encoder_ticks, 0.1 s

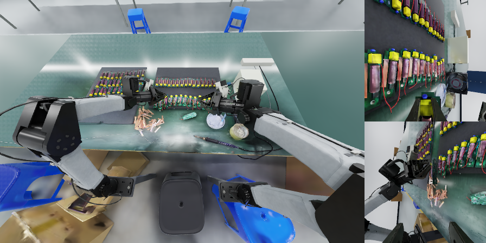R joints 9 91 53 5 -54 47, 371 -112 194, 36 87 -33, 11 -39 -91, 54. L joints -11 120 72 10 43 -49, 482 93 101, 43 -79 -45, 0 -49 87, 14. Camera 94 -43 591, 41 4 -91, 3 -100 -3
2154,3080,2646,2102,1438,2587,54,1918,3410,2867,2158,2538,1494,14

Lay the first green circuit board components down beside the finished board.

2194,3184,2593,2378,1386,2801,49,1902,3381,2771,2400,2599,1288,9
